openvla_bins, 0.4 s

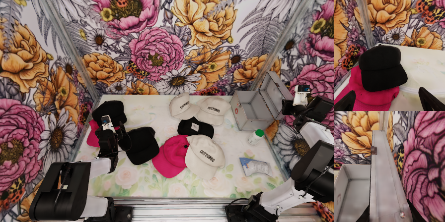R 618 -49 742, 24 -49 84, 97 5 -25, 41. L -297 77 782, -30 -57 77, 95 -22 21, 93. Camera 795, 0 -64 -76

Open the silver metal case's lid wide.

128 128 128 129 128 128 163 128 128 128 128 128 128 255
